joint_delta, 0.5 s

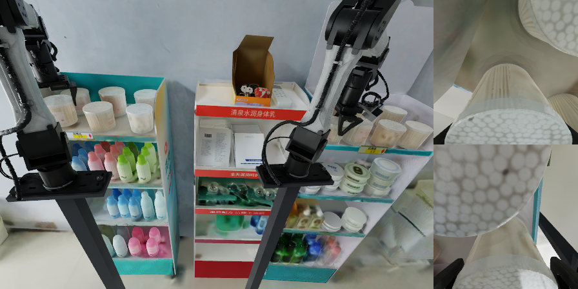R joints -53 95 65 -63 0 51, 165 -526 65, -3 4 -100, -97 23 4, 93. L joints 21 102 76 -62 0 -5, 304 429 76, 3 1 -100, 44 -90 0, 88. Camera -418 -1 408, 81 -14 -57, -13 -99 6

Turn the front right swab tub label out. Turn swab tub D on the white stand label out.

R499484500503499867495 L491547510495498499506
